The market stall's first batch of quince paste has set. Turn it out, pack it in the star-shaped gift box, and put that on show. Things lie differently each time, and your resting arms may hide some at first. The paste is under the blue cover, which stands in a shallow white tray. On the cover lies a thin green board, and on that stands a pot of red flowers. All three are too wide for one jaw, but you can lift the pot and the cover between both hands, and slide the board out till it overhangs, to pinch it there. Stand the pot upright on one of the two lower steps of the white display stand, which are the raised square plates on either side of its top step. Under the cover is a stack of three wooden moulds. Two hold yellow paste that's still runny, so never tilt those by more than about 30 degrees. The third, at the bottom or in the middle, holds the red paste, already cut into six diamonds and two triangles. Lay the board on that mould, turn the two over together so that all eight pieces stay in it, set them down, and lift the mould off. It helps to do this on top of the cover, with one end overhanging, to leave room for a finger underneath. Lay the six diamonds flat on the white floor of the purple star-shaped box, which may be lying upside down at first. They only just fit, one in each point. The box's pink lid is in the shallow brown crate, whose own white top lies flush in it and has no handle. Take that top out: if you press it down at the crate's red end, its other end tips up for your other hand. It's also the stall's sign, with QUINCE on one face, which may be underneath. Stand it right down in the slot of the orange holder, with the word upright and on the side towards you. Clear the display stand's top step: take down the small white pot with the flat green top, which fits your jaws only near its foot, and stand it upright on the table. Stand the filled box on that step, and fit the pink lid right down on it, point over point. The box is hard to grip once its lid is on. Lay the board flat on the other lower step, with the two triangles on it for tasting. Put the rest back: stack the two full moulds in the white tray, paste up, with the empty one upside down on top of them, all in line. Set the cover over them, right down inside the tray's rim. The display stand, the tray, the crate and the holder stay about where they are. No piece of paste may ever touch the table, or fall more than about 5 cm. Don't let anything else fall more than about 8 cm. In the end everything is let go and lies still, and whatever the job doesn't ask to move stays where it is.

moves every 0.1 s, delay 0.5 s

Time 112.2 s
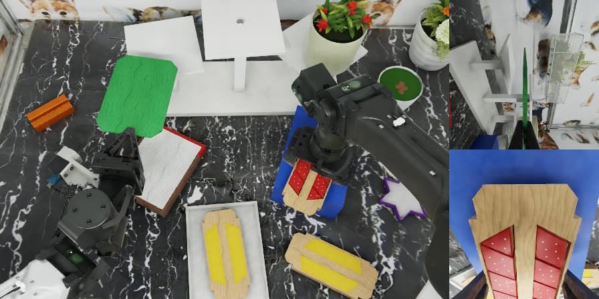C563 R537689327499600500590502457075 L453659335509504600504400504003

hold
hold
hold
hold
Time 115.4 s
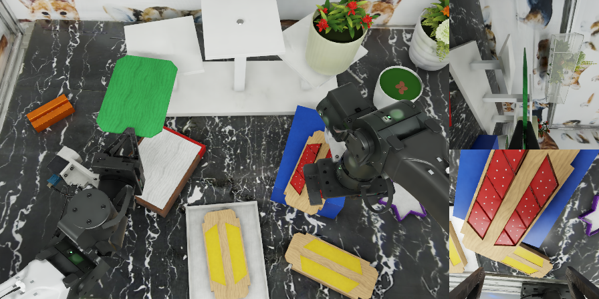C563 R545679311499600504599500515089 L453659335509504600504400504003

R495516478504470504500
R494519480504470504500
R494522483505471504500
R492523486506471504500
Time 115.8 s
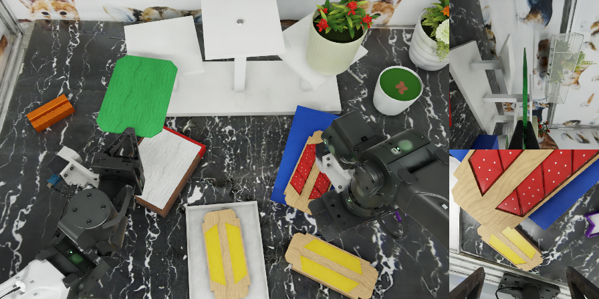C563 R547682301500600502590499543089 L453659335509504600504400504003

R492523489507473504500
R491520493507477504500
R491515496506481504500
R491512500505486504500
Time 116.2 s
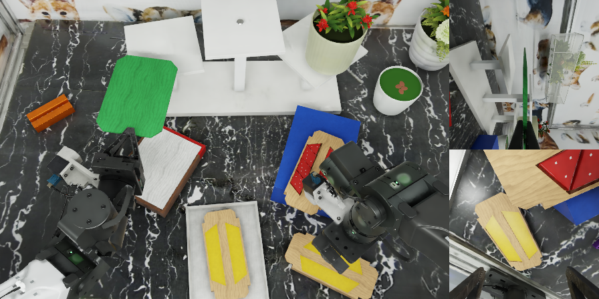C563 R548690292499600502572499570089 L453659335509504600504400504003

R492510501504491504500
R493508501504494504500
R494507500503495504500
R494506500503495504500
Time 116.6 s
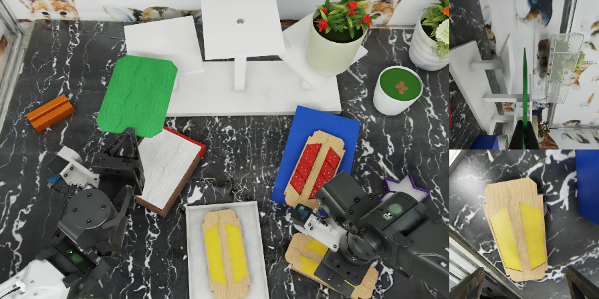C563 R547697288498600504555498583089 L453659335509504600504400504003

R494506500502496503500
R494506499502496503500
R494504499502497503500
R495502499501498503500
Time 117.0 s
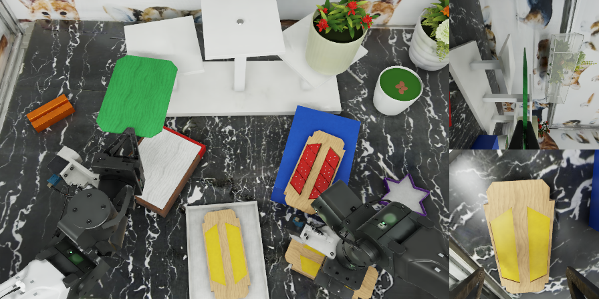C563 R547701287497600506548496588089 L453659335509504600504400504003

R495500499501498503500
R495499499501498503500
R496499499
R496499498
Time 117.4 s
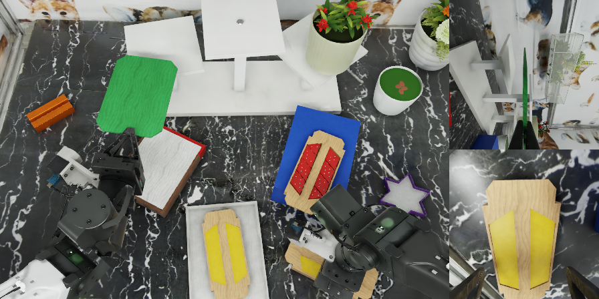C563 R547704287497600507545495589089 L453659335509504600504400504003

R497498498
R498498499
R498499499
hold
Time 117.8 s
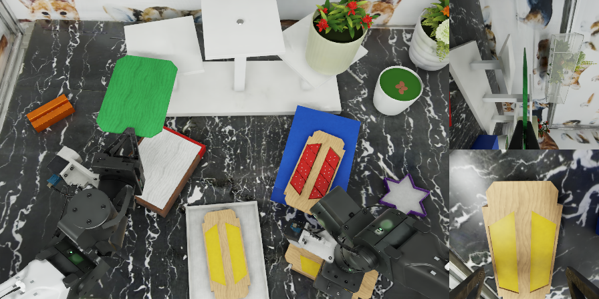C563 R546704287496600508544495590089 L453659335509504600504400504003

hold
hold
hold
R499505499498501499500
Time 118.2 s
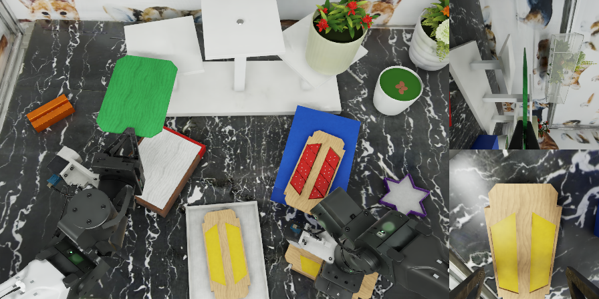C563 R546704287495599509543494590089 L453659335509504600504400504003

R499509500496501497500
R500512500496501496500
R500510500497501497500
R499507501498501498500
R499508501498501498500
R500510500496501497500
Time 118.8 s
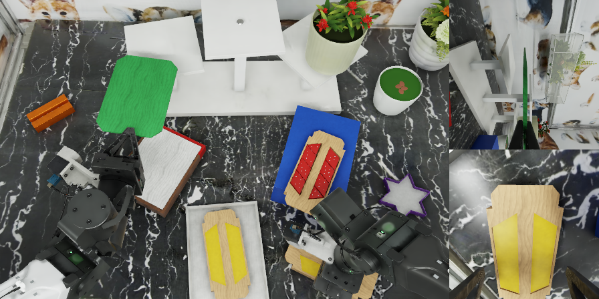C563 R546704287495600508543495590089 L453659335509504600504400504003

R500510500496501497500
R500507500497501498500
R500504501
R500502501
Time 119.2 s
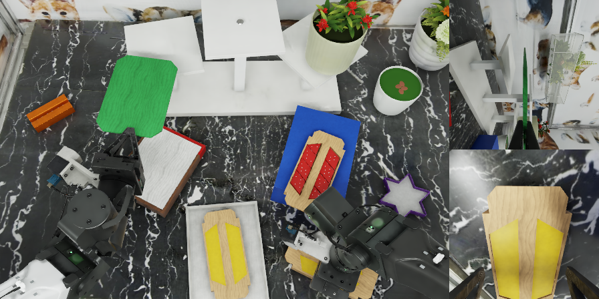C563 R545707287497600505542496590089 L453659335509504600504400504003

hold
hold
hold
hold
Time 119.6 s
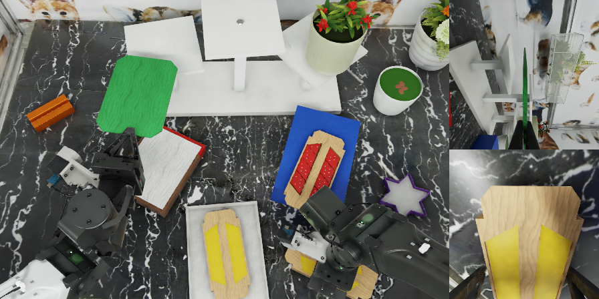C563 R545710287499600502542498591089 L453659335509504600504400504003

hold
hold
hold
R499499501500501500470
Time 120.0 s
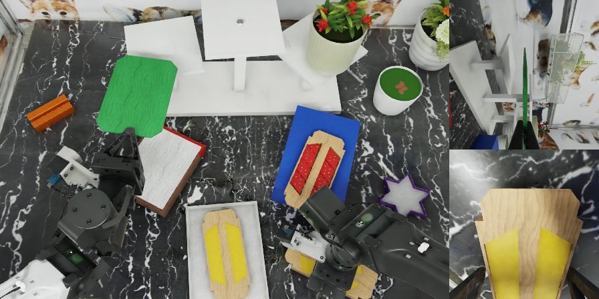C563 R545710287499600502542499591089 L453659335509504600504400504003

R499499500500501500470
R499499500500500500483
R500499500500501500485
R500499501500501500485
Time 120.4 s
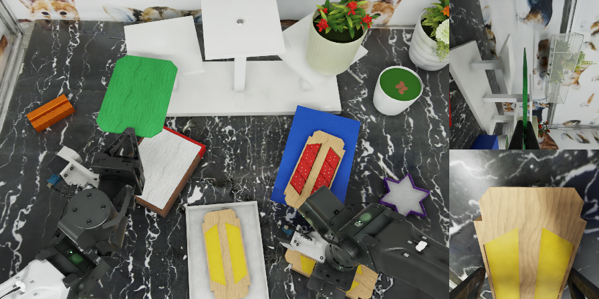C563 R545710287500600501542499591089 L453659335509504600504400504003

R500499501500500500485
R498487500500500500490
R497475500500501500490
R488460499501505502490
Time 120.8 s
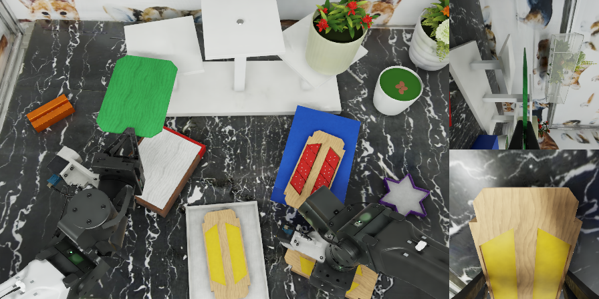C563 R545710287500600501543499590076 L453659335509504600504400504003

R481451496502508503490
R474445490501512503490
R473444486499516503490
R470446485498521501490
R469450486497525499490
R467467491496526496490
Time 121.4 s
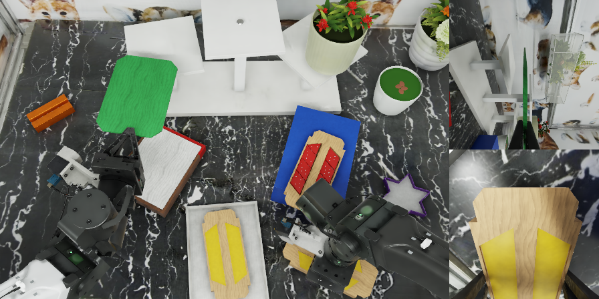C563 R542703288499600502545499589076 L453659335509504600504400504003

R467480497497527494490
R476491500498523494490
R475500504500522495490
R473506508501521496490
